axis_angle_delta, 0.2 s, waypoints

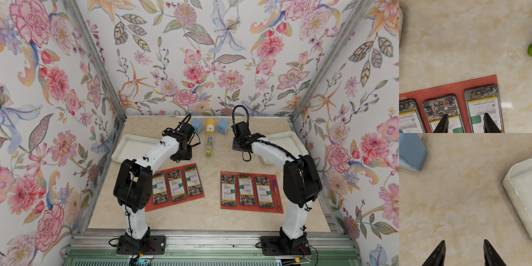R 458 -168 102, 55 -15 -82, -20 -98 4, 37. L 374 149 107, 26 -1 -97, 6 -100 2, 38. Camera -113 67 913, 63 -1 -78, 0 -100 1

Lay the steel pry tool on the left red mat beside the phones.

right position: -0.7 -3.2 0.1; rotation: 0.68 -0.33 0.65 2.7; gripper: 3.8
left position: 3.7 -4.4 0.0; rotation: 0.00 -0.96 -0.29 8.3
